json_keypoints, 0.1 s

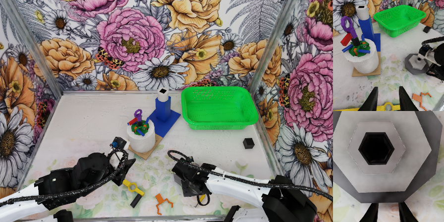R 157 -168 20, 25 0 -97, 13 -99 4, 30. L 188 72 232, 68 -55 -49, -62 -78 2, 30. Camera -145 -50 876, 65 -1 -76, -2 -100 0
{"right": {"points": [128.0, -167.2, 136.6, 154.1, -143.0, 19.4, 160.8, -192.6, 21.3]}, "left": {"points": [106.5, 137.6, 290.1, 172.5, 52.0, 232.1, 203.8, 91.6, 231.3]}}

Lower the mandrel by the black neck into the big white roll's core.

{"right": {"points": [146.5, -156.2, 144.6, 179.2, -125.7, 30.5, 185.9, -175.0, 30.1]}, "left": {"points": [106.6, 137.8, 290.3, 172.4, 51.9, 232.4, 204.0, 91.9, 231.6]}}
